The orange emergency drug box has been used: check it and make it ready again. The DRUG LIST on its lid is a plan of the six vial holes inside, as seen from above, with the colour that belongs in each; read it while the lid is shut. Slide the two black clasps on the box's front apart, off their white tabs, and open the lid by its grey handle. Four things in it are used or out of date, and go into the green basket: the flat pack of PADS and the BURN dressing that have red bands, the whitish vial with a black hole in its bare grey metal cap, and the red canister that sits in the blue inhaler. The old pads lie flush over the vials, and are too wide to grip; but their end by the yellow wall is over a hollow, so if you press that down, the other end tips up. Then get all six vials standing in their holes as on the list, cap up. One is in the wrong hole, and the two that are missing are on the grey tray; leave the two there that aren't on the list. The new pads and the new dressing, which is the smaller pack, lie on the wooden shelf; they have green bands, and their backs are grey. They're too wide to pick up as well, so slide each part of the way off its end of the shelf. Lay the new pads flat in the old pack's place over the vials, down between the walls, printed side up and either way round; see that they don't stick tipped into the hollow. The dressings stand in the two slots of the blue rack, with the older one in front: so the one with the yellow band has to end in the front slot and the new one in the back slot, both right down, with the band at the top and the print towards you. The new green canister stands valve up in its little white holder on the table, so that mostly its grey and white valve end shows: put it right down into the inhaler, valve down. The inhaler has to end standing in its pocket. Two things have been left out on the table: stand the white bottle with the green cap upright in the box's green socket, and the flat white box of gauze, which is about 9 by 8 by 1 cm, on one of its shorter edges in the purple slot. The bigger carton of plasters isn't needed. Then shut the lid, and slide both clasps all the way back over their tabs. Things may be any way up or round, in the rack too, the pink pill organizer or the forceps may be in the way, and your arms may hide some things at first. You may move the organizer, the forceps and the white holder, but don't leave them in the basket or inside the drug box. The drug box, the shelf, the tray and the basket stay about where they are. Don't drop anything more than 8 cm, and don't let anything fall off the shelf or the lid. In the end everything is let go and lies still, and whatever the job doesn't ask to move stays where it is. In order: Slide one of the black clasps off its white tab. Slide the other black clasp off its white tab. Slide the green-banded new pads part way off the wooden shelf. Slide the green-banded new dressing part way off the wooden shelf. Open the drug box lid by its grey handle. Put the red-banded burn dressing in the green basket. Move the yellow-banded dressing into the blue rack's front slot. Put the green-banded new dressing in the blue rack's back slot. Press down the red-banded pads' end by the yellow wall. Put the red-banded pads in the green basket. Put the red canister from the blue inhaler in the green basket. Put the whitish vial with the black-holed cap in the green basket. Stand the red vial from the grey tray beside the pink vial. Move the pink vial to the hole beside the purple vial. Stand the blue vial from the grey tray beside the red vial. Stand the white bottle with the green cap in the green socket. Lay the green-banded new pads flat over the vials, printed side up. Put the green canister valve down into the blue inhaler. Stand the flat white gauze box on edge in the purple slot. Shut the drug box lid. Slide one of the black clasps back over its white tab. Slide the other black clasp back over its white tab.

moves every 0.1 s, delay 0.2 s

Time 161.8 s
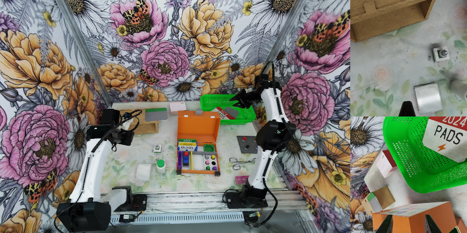C550 R583656411449575541563565458037 L441663352511588546597500477000

R476503472497492489500
R476500473498492489500
R475500472499492489500
R475502472499493489500
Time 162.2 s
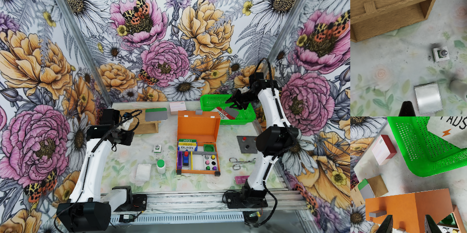C550 R574652402453580537573559465037 L441663352511588546597500477000

R476506473499493489500
R474508474500493488500
R474511474500493488500
R475513477501494488500
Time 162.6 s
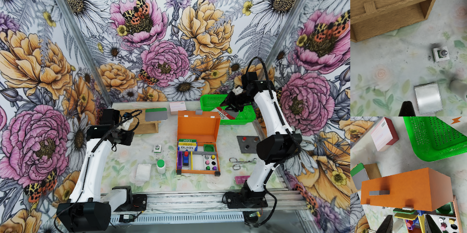C550 R564649391457583535581553475037 L441663352511588546597500477000

R475514479502494488500
R475517481502495489500
R475518482502495489500
R475521483502496489500
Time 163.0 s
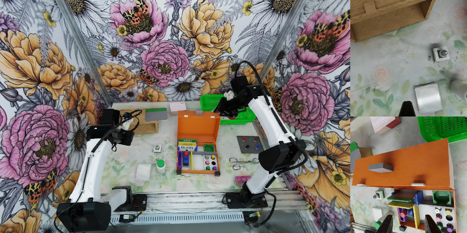C550 R554650380462587533589544487037 L441663352511588546597500477000

R475523484503496489500
R475524484503497490500
R475526485503497490500
R475527486503497491500
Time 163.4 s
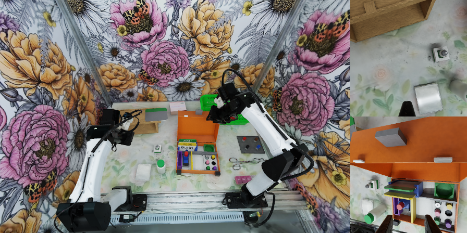C550 R544654371467589531593536498037 L441663352511588546597500477000

R475529486503497491500
R485523494503500493500
R485523494503501494500
R483525492503500493500
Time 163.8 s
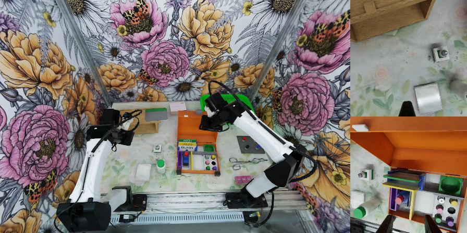C550 R535660362471591530596528508037 L441663352511588546597500477000

R479531486503498492500
R483526490502499494500
R485528492502500494500
R484529492503500494500
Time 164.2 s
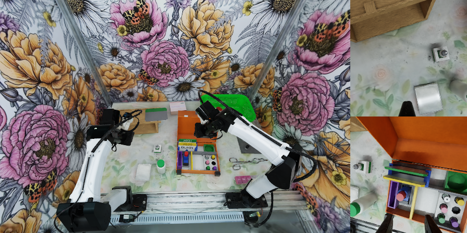C550 R528667356474592529596522515037 L441663352511588546597500477000

R480536487503498492500
R484530491502499493500
R486531495502500493500
R488534498502501493500
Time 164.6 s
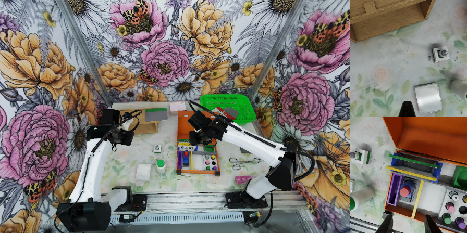C550 R522672349476592530596518522037 L441663352511588546597500477000

R488540496501501491500
R488540494500500491500
R491533498500501493500
R496530503500503494500
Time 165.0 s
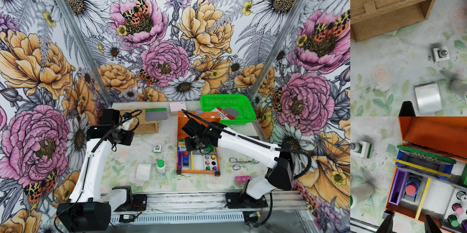C550 R518678346478593531596514526037 L441663352511588546597500477000

R499529505500503495500
R500530506500503495500
R501531505499503494500
R500530505499503495500
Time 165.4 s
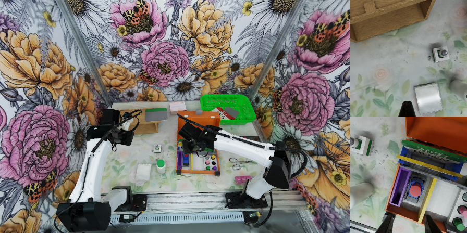C550 R517681346479593531595513527037 L441663352511588546597500477000

R500529505500503495500
R501529504499503495500
R501526504499503495500
R502524503499503495500
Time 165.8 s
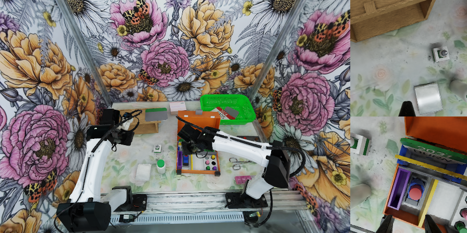C550 R516684346479593531596513527037 L441663352511588546597500477000

R503522503499503495500
R503522502499503495500
R503521502499503495500
R504521502499503494500
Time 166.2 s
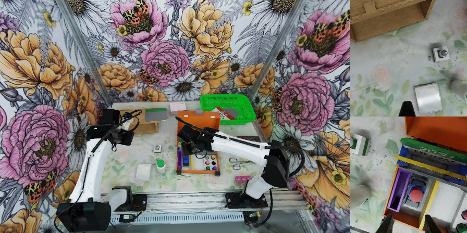C550 R516685346479593531595513527037 L441663352511588546597500477000

R504518502499503495500
R502510502500502497500
R501503501
hold
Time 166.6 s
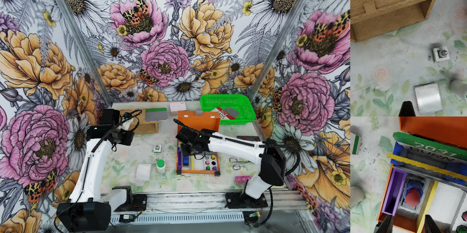C550 R517690347484594530597509524037 L441663352511588546597500477000

hold
hold
hold
R500503500
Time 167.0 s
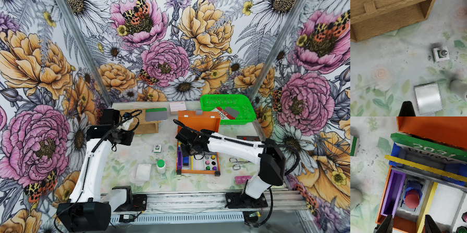C550 R517690347484594531597509524037 L441663352511588546597500477000

R500506501500501500500
R500507501
R500508501
R500508502499501500500
R500508502
R499509502499501500500
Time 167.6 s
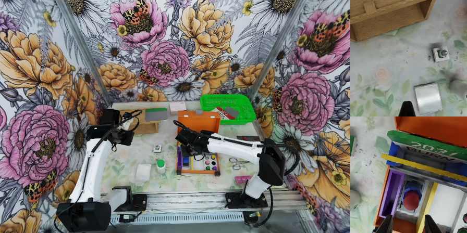C550 R517692347484594531597508523037 L441663352511588546597500477000

R500510502498501499500
R500509502
R500509503498501498500
R499508503498501498500
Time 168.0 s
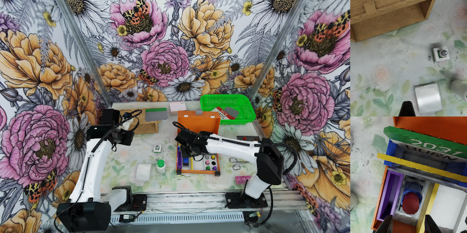C550 R517695347486594531597507523037 L441663352511588546597500477000

R499508503
R499507504498501499500
R498505505499501499500
R498504505
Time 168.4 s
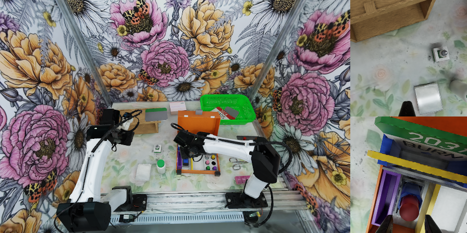C550 R517698347489595529597505522037 L441663352511588546597500477000

R498504506499502499500
R498504507499502499500
R497503507
R498500507
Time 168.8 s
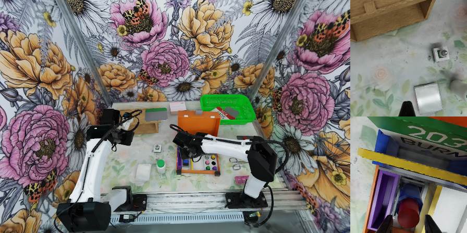C550 R517701347491596527597503522037 L441663352511588546597500477000

R498496507
R497494507
R497494506
R497494506
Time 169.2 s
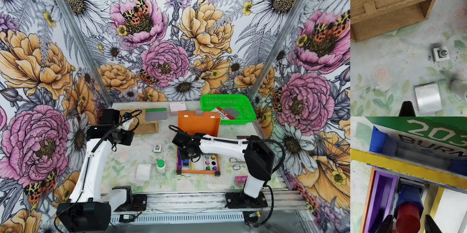C550 R517703347492596527598502522037 L441663352511588546597500477000

R498495505
R500498503
hold
hold
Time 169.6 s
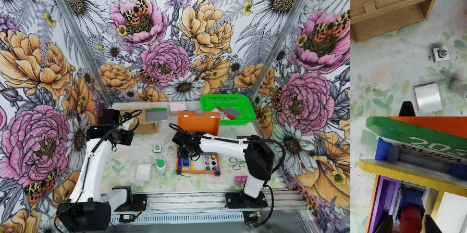C550 R516701349491596528598503521037 L441663352511588546597500477000

hold
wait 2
R500500499499500500462
R500500499499500500462
R500500499499500500479
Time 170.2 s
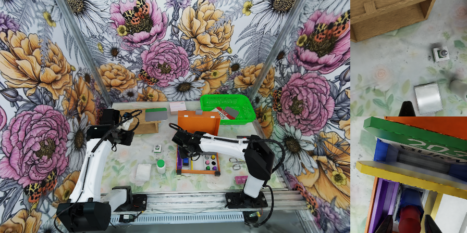C550 R517701349491596528598503521021 L441663352511588546597500477000

R500500500499500500479
R500500500500500500479
hold
hold
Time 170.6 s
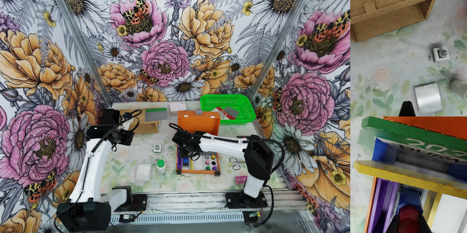C550 R517701349492596527598502520021 L441663352511588546597500477000

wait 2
R502488498499499499490
R504477496498499498490
R505465495
R507460494498499498490
R510455495
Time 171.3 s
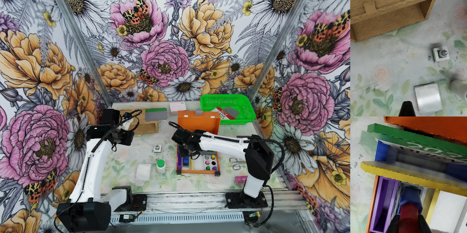C550 R516697349493596527598502520021 L441663352511588546597500477000

R510449497499499500490
R515442506500499503490
R521438513501498506490
R526436519502498508490
